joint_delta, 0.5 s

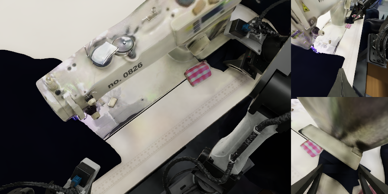R joints -74 113 64 -53 -47 -113, 198 -406 27, 65 35 -67, 53 -84 7, 78. L joints -4 37 22 -45 48 52, 147 31 110, 29 -76 -58, -94 -35 0, 0. Camera 29 -13 1005, 20 -15 -97, -61 -79 0

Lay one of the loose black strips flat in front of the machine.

R498472497490500497488
